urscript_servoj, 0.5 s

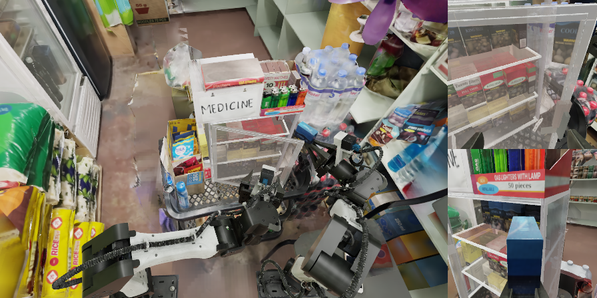R joints -39 81 37 70 -77 27, 335 -289 305, 77 63 10, 63 -77 -3, 17. L joints -74 89 58 17 -52 -11, 246 -143 272, 92 -35 -15, -35 -94 -1, 70. Camera -84 -4 901, 57 -3 -82, -4 -100 1
servoj([-0.6760, 1.4172, 0.6375, 1.2212, -1.3396, 0.4666]) # right
rq_move(209) # right
servoj([-1.2909, 1.5558, 1.0130, 0.2893, -0.9156, -0.1897]) # left
rq_move(64) # left

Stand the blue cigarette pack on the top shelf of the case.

servoj([-0.6381, 1.4421, 0.6660, 1.1951, -1.3479, 0.4355]) # right
rq_move(219) # right
